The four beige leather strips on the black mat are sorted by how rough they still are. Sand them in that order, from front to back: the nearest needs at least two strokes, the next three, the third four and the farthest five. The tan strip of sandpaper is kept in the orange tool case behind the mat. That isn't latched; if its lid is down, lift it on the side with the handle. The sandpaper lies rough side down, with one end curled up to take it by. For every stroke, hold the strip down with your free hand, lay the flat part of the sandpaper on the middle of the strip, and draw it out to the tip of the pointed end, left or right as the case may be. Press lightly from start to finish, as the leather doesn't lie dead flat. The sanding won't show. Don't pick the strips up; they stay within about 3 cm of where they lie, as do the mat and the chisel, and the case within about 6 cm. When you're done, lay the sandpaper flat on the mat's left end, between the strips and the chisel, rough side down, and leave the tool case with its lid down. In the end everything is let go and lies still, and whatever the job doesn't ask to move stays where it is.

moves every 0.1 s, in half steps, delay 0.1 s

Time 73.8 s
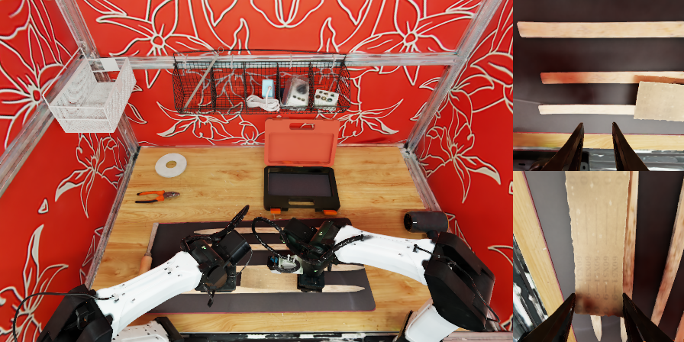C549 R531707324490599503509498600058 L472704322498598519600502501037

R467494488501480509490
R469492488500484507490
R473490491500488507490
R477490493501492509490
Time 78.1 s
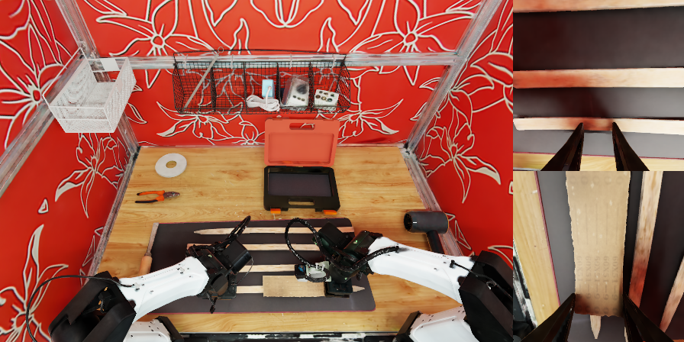C549 R549711323484599505502495600058 L471715321496599517600504500037

R570516487494494501490 L510518508
R569516485494492501490 L510518508
R570516480493492500490 L510518508
R569514478492490498490 L510518508
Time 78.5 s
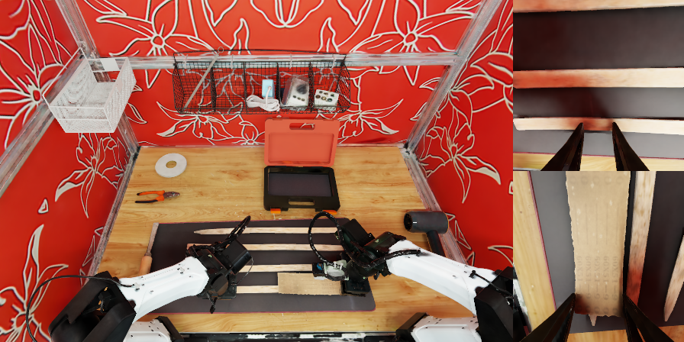C549 R560712324481598507504494600058 L471715321496599517600504500037

R569514478492490498490 L510518508
R568514477491490496490 L510518508
R569514474491490496490 L510518508
R567514472490490499490 L510518508
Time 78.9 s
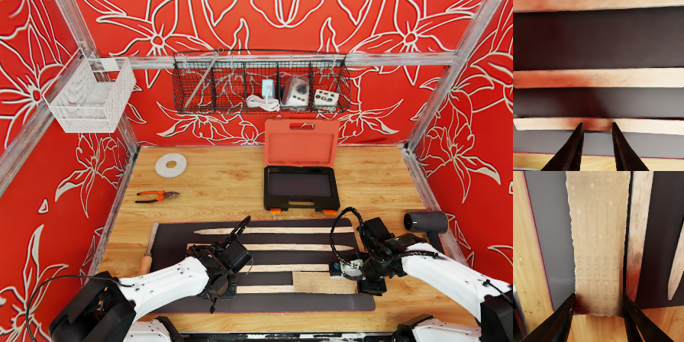C549 R571712325482598508504493600058 L471715321496599517600504500037

R567514472490490499490 L510518508
R565514471490488499490 L510518508
R562514471488486500490 L510518508
R559514470488488500490 L510518508
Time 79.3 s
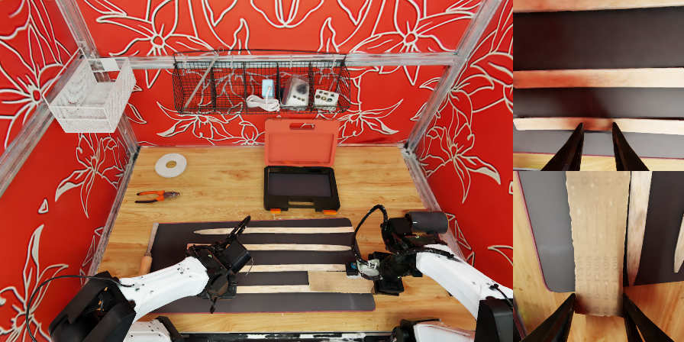C549 R583713325483598508505492600058 L471715321496599517600504500037

R559514470488488500490 L510518508
R559514470487488501490 L510518508
R559512470487488501490 L510518508
R562510475488488500490 L510518508
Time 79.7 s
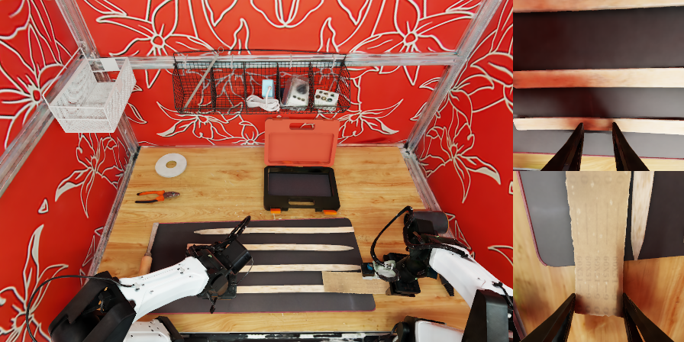C549 R593713325482598508505492600058 L471715321496599517600504500037

R563508480490486499490 L510518508
R563506480490488499490 L510518508
R550502474488496500490 L510518508
R539498468489506502490 L510518508
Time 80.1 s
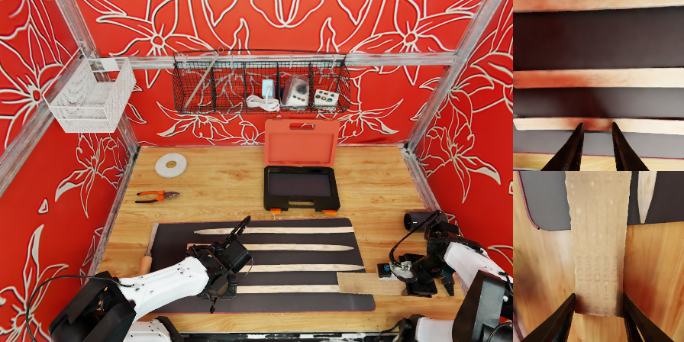C549 R604714324483598509505492600057 L471715321496599517600504500037

R518482468488506503490 L510518508
R505470471486502504490 L510518508
R492460476488496503490 L510518508
R485458476488494503490 L510518508
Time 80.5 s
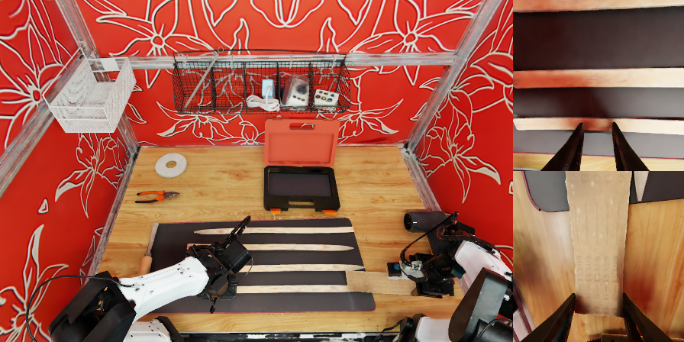C549 R609710324484598510508491599057 L471715321496599517600504500037

R461472472486494504490 L510518508
R442488470483494503490 L510518508
R419498473483496503490 L510518508
R411504471482500502490 L510518508
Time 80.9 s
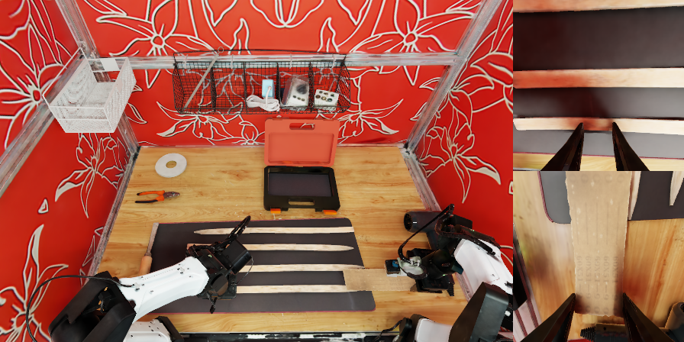C549 R604705325485598510501490599057 L471715321496599517600504500037

R407508468482504502490 L510518508
R435510467481510500490 L510518508
R439510470481514500490 L510518508
R435512472482514497490 L510518508
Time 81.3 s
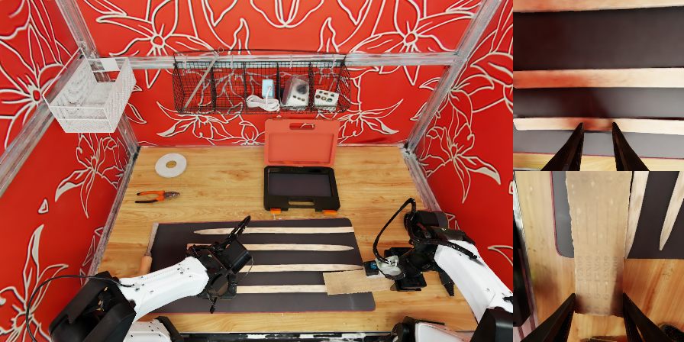C549 R590704325483598509495490599057 L471715321496599517600504500037

R420510474483510496490 L510518508
R444510478486512497490 L510518508
R447510483490518495490 L510518508
R442510489491518494490 L510518508
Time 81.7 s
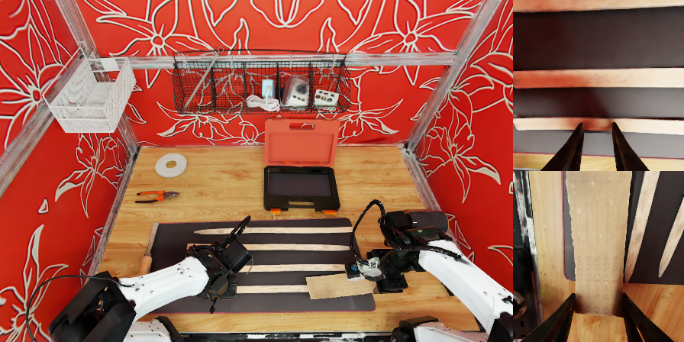C549 R578704323483598505493494600057 L471715321496599517600504500037

R424508491491514494490 L510518508
R447508498493516493490 L510518508
R447504505496518493490 L510518508
R438502506497518492490 L510518508
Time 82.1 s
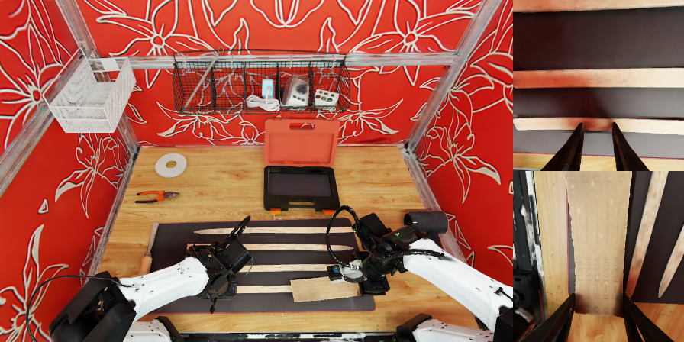C549 R567704321484599502493496600057 L471715321496599517600504500037

R420502505497514492490 L510518508
R442504505499514494490 L510518508
R445506506499516494490 L510518508
R439506505499514494490 L510518508
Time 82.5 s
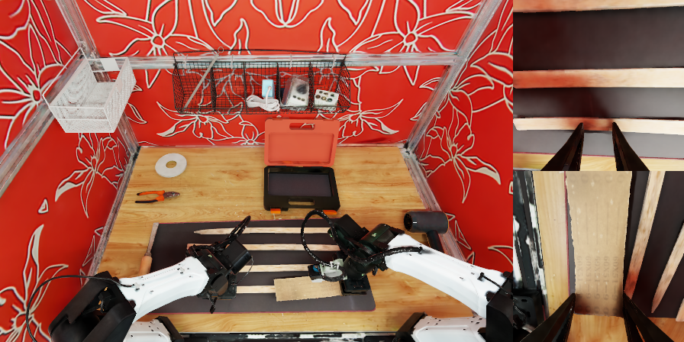C549 R555704321485599502494497600057 L471715321496599517600504500037

R420506505497510492490 L510518508
R440506506499510494490 L510518508
R444512509500512493490 L510518508
R449516506500512493490 L510518508
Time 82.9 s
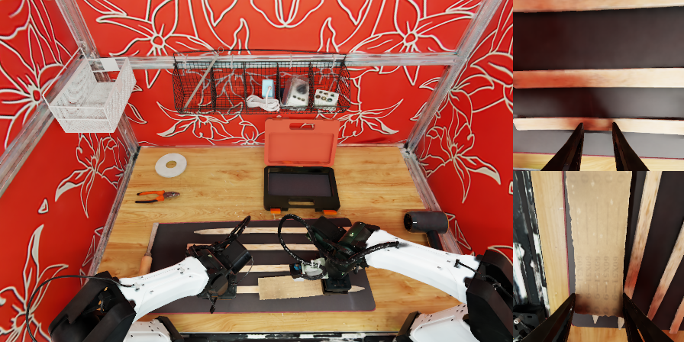C549 R544703322486599502495498600057 L471715321496599517600504500037

R444518504500510493490 L510518508
R451518505500508496490 L510518508
R461514505500508496490 L510518508
R475514506500508496490 L510518508
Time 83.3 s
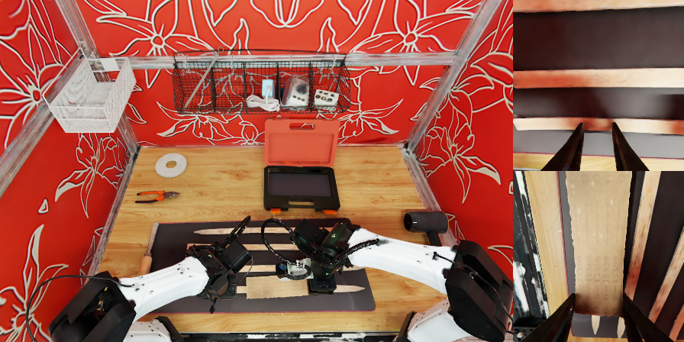C549 R535705322487599502497498600057 L471715321496598517600504500037

R479514504500506496490 L510518508
R483516503501506494490 L510518508
R482516502501504494490 L510518508
R482516502501504494490 L510518508
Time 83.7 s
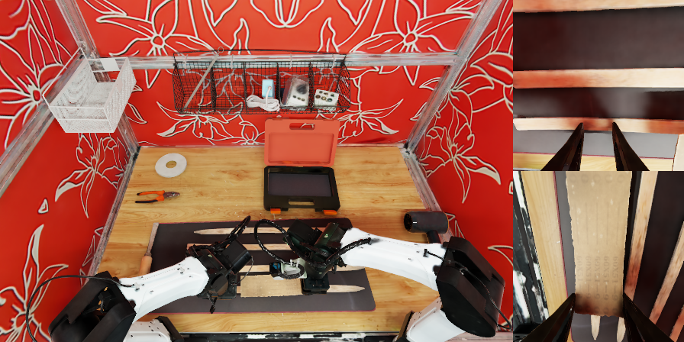C549 R531705322486599502498498600057 L471715321496598517600504500037

R483516503500504496490 L510518508
R482516504500506496490 L510518508
R484516505500504496490 L510518508
R489514502499504494490 L510518508
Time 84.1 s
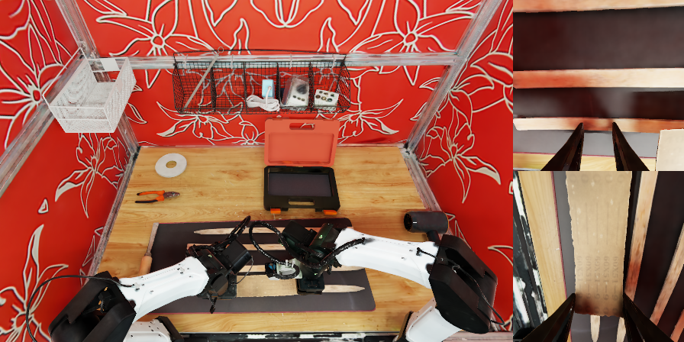C549 R529706322486599502498498600057 L471715321496598517600504500037

R497514502499504494490 L510518508
R498514501499504494490 L510518508
R502514499499504494490 L510518508
R502514499499502494490 L510518508
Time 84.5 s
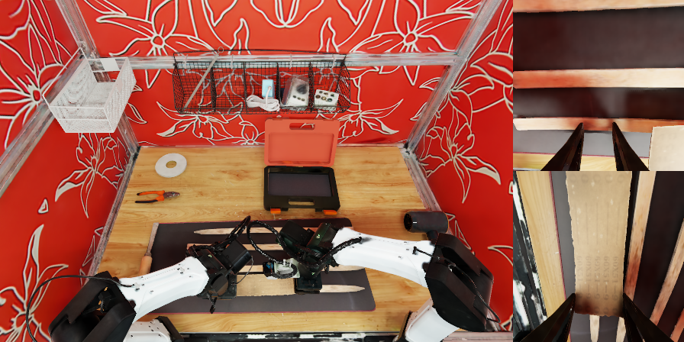C549 R527706322486599502499498600057 L471715321496598517600504500037

R502512499 L510518508
R501506502 L510518508
L510518508
L510518508
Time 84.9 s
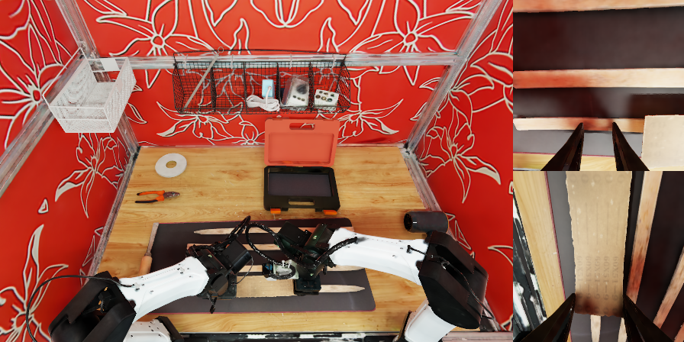C549 R528708322488599502499498600057 L471715321496598517600504500037

L510518508
L510518508
L510518508
R502510499499500503490 L510518508
R503518498 L510518508
R508524497 L510518508
R516528495 L510518508
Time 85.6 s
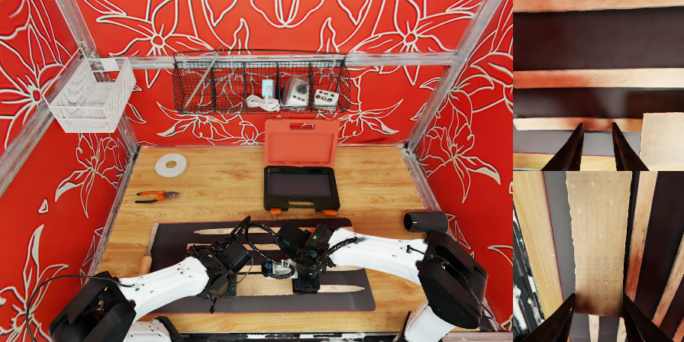C549 R527708323487599503500497600057 L471715321496598517600504500037

R523524495 L510518508
R527520498 L510518508
R522514498 L510518508
R522506501 L510518508
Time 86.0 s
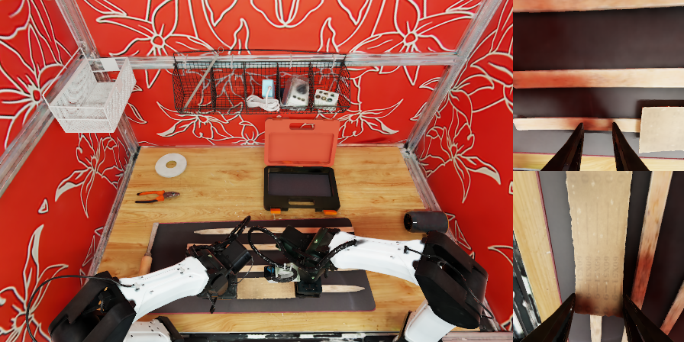C549 R529712322488599502500498600057 L471715321496598517600504500037

R523502500 L510518508
R529502498 L510518508
R535500499 L510518508
R537500498 L510518508
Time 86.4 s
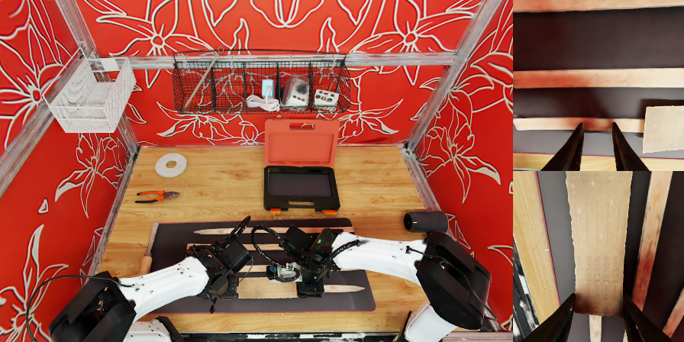C549 R530712322487599502500498600057 L471715321496598517600504500037

R533500496 L510518508
R527500495 L510518508
R523500495 L510518508
R521500496 L510518508
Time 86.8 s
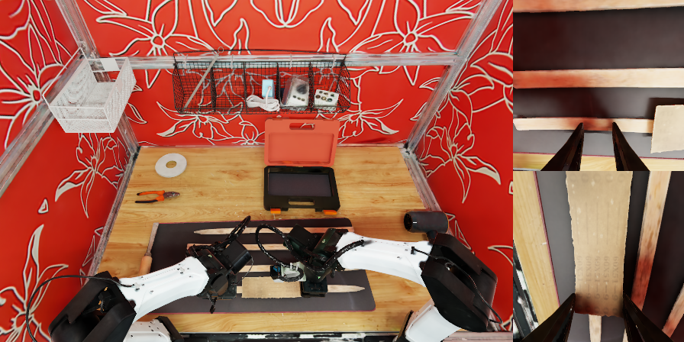C549 R532712322486599502500498600057 L471715321496598517600504500037

R518500496 L510518508
R517500497 L510518508
R510500496 L510518508
R507500496 L510518508
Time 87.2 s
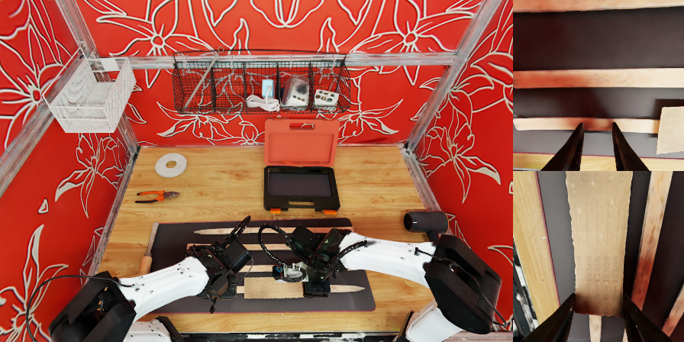C549 R534712322487599502500498600057 L471715321496598517600504500037

R505500497 L510518508
R503500498 L510518508
L510518508
L510518508
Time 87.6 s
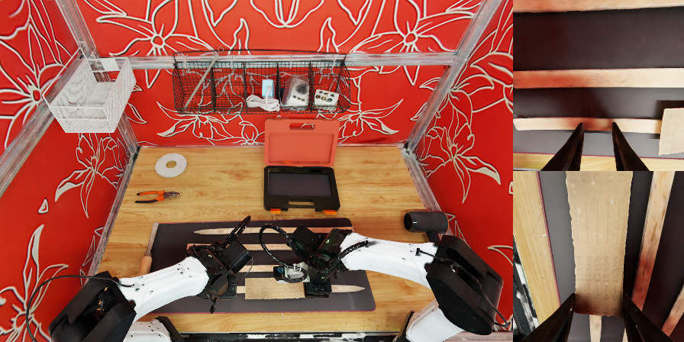C549 R535712322487599502499498600057 L471715321496598517600504500037

L510518508
R500504500 L510518508
R500506500 L510518508
R522506498 L510518508
R543506497 L510518508
R562506494 L510518508
R565504495500498500490 L510518508
R563504496499496503490 L510518508
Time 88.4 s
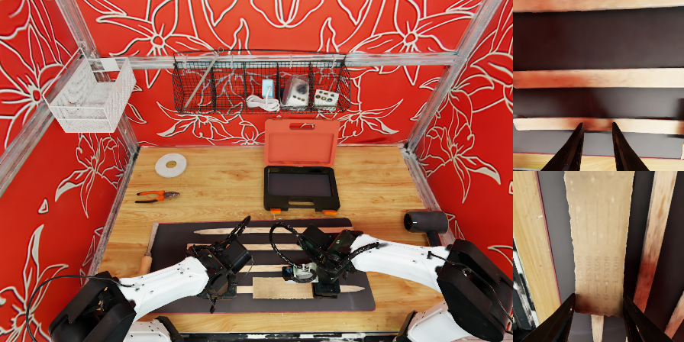C549 R542713321487599502501498600057 L471715321496598517600504500037

R562504497500496504490 L510518508
R560506498500494507490 L510518508
R557506497500494507490 L510518508
R556506498500492507490 L510518508
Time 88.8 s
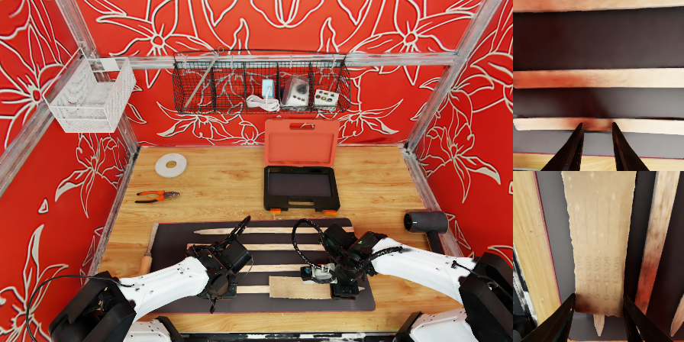C549 R554713321486599502503498600057 L471715321496598517600504500037

R554504499500492507490 L510518508
R553504498499490506490 L510518508
R553502498500490504490 L510518508
R552502496500490504490 L510518508
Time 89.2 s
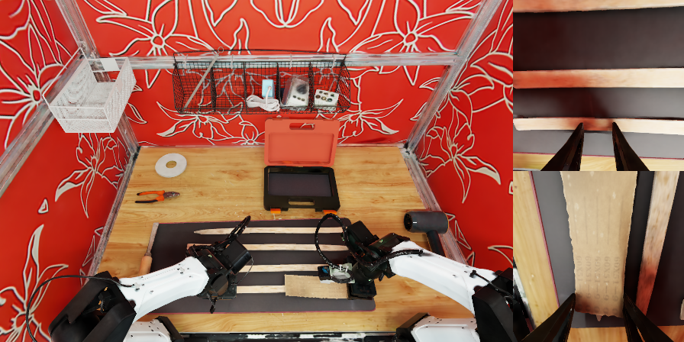C549 R565714322485599502504498600057 L471715321496598517600504500037

R553502498500490504490 L510518508
R553502498498490504490 L510518508
R553502498498488504490 L510518508
R552504496500488504490 L510518508
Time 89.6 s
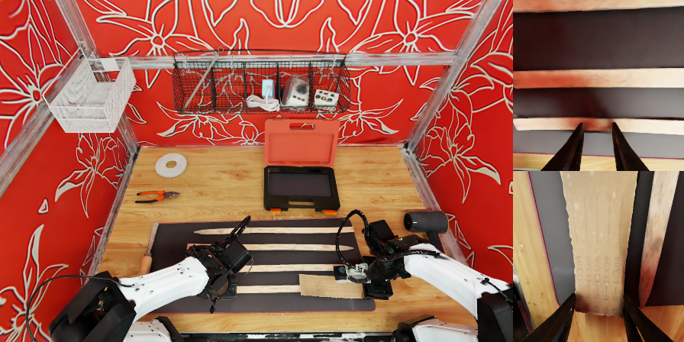C549 R576714322485599502504498600057 L471715321496598517600504500037

R553504495500488504490 L510518508
R554502497499488503490 L510518508
R557502497500488500490 L510518508
R556502498499488498490 L510518508
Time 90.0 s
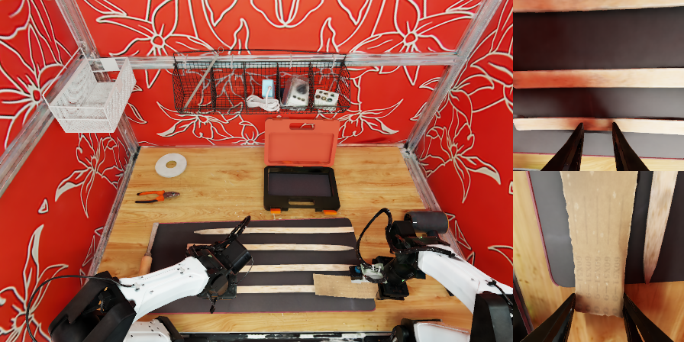C549 R586715322484599503505498600057 L471715321496598517600504500037

R558502499499488498490 L510518508
R559502501499488498490 L510518508
R563500503499488498490 L510518508
R564496508501488497490 L510518508
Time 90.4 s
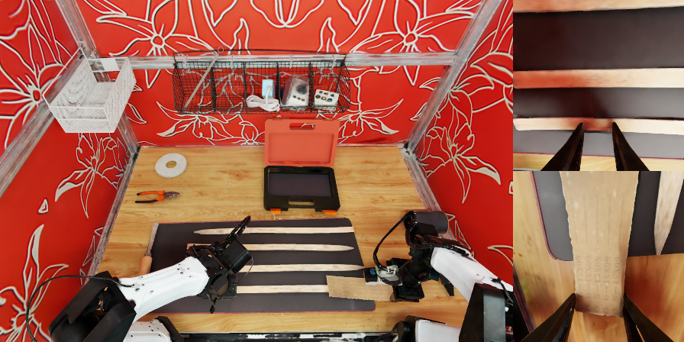C549 R595715321484599502505499600057 L471715321496598517600504500037

R566496511502486499490 L510518508
R555492506502496499490 L510518508
R545488500500504500490 L510518508
R525474499 L510518508
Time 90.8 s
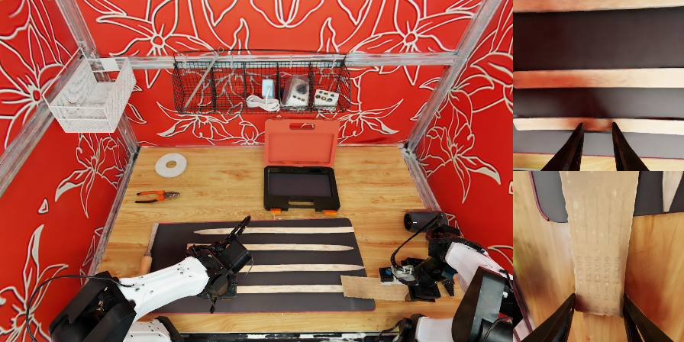C549 R606715321485599503506498600057 L471715321496598517600504500037

R512460500 L510518508
R500450504498496501490 L510518508
R494448506501494502490 L510518508
R472464504498494501490 L510518508
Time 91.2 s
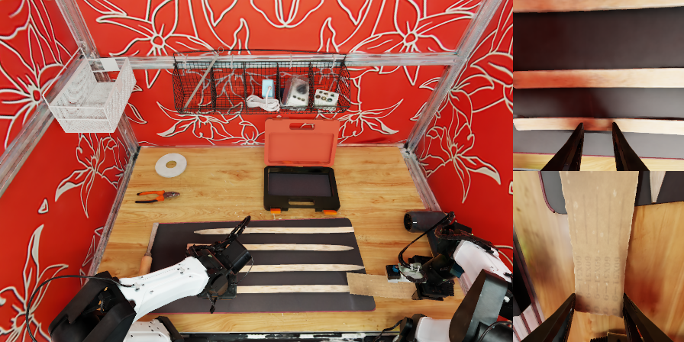C549 R608710321486599504507497600057 L471715321496598517600504500037

R450478498497494502490 L510518508
R425488500497494502490 L510518508
R415494499 L510518508
R406498497495504503490 L510518508
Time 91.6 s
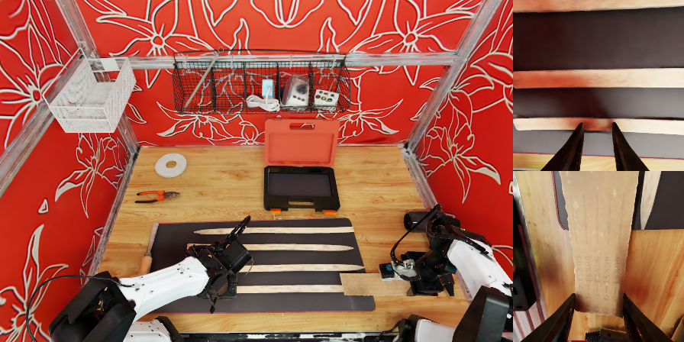C549 R601706322486599504498496600057 L471715321496598517600504500037

R434500496495510503490 L510518508
R433500499495514503490 L510518508
R427500501497514502490 L510518508
R409498502497508502490 L510518508
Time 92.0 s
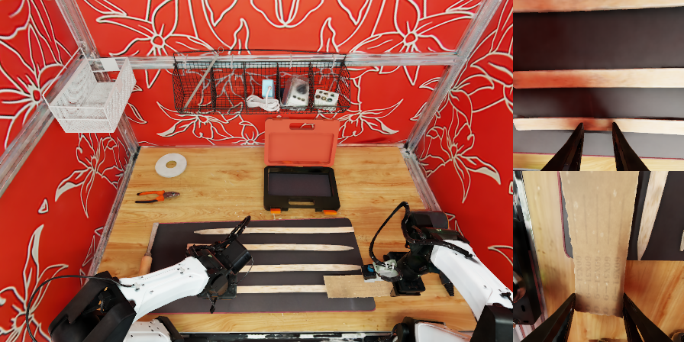C549 R589706321487599501495498600057 L471715321496598517600504500037

R433498506498512501490 L510518508
R434498511501516502490 L510518508
R425498516503518501490 L510518508
R407496518503514501490 L510518508
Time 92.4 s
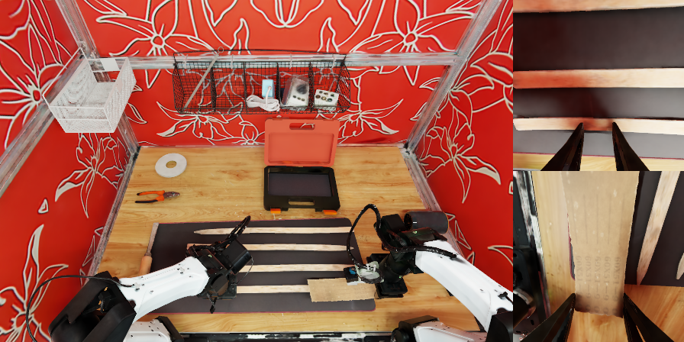C549 R578706319487599499493500600058 L471715321496598517600504500037

R429494523503516501490 L510518508
R427490527506518501490 L510518508
R419492525506516501490 L510518508
R401492522506512501490 L510518508
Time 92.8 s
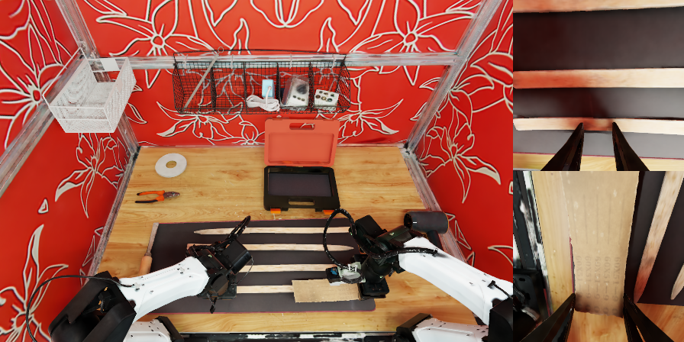C549 R567706319489599498494502600058 L471715321496598517600504500037

R422494523507512503490 L510518508
R422492525508514505490 L510518508
R413492523507514503490 L510518508
R395492521507510503490 L509518506
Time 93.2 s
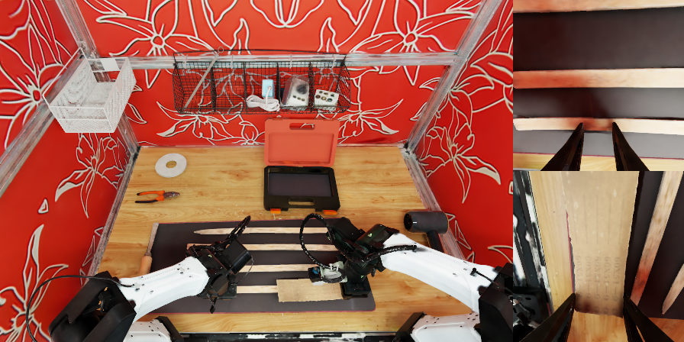C549 R556706319491600498495501600057 L471715321496598517600504500037

R414494521505510504490 L510518508
R420500519506512506490 L510518508
R424504519505510504490 L510518508
R418506516505508504490 L509518506
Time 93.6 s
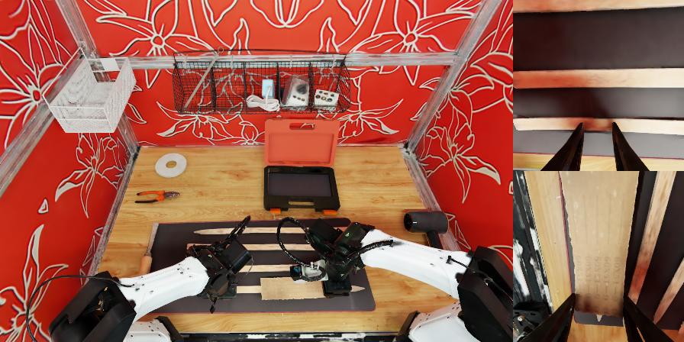C549 R545706320492600499496501600057 L471715321496598517600504500037

R421504516506506506490 L510518508
R432502516505508508490 L509518506
R448500516504506507490 L510518508
R453502515504506507490 L510518508
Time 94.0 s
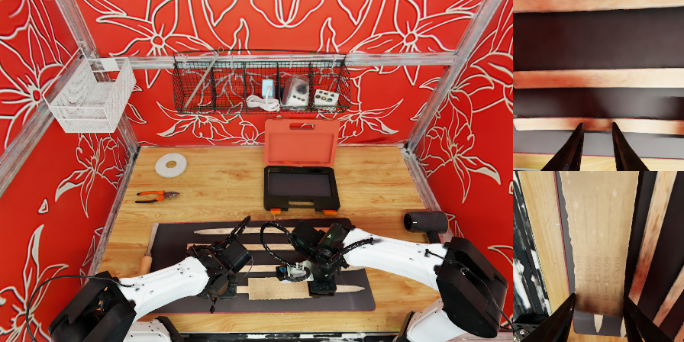C549 R537707321492600499497501600057 L471715321496598517600504500037

R454504512504504507490 L510518508
R452504511504504507490 L510518508
R452504511504504507490 L510518508
R454502512504504507490 L510518508
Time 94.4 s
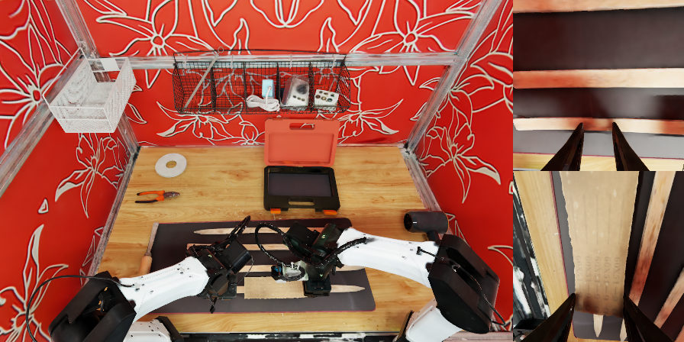C549 R534708321492600499498501600057 L471715321496598517600504500037

R454502512504504507490 L509518506
R457502510504502507490 L510518508
R462502512504502507490 L510518508
R469502510503502505490 L510518508
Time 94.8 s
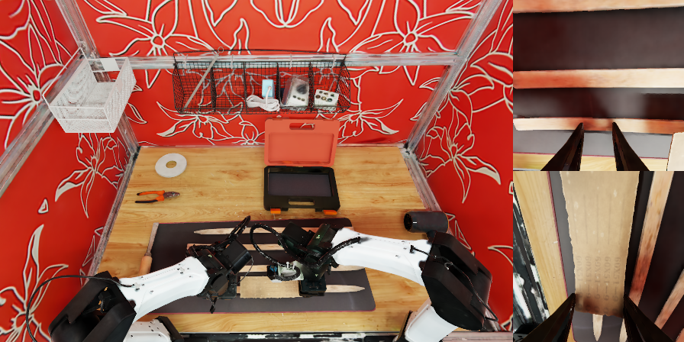C549 R532708321492600500498500600058 L471715321496598517600504500037

R470500512503502505490 L510518508
R471500511503502505490 L509518506
R473500510503502505490 L510518508
R474500507503502505490 L510518508
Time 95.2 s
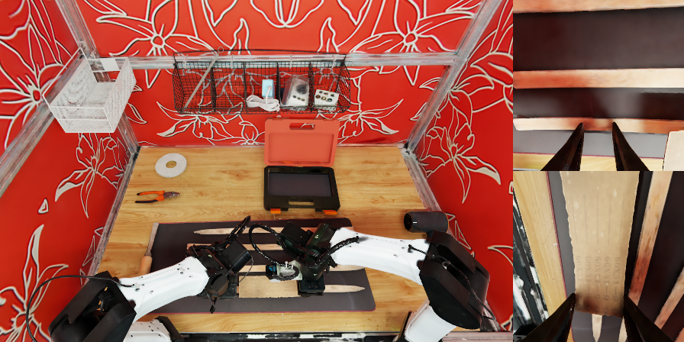C549 R531708322492600500498500600058 L471715321496598517600504500037

R476500508503502505490 L509518506
R484500505 L509518506
R490500504 L509518506
L510518508
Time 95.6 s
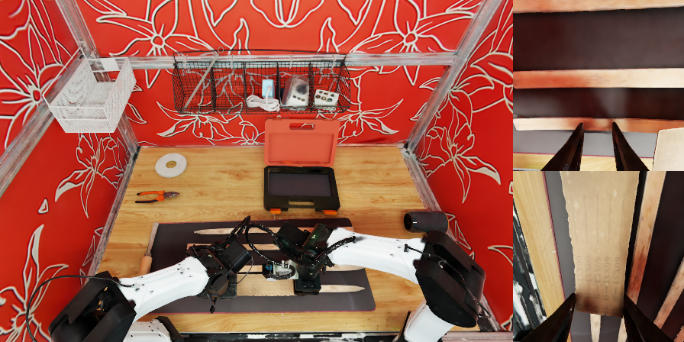C549 R528708322490599501499499600058 L471715321496598517600504500037

L510518508
L510518508
L510518508
L509518506
R503508498496500490490 L509518506
R504514500495500480490 L509518506
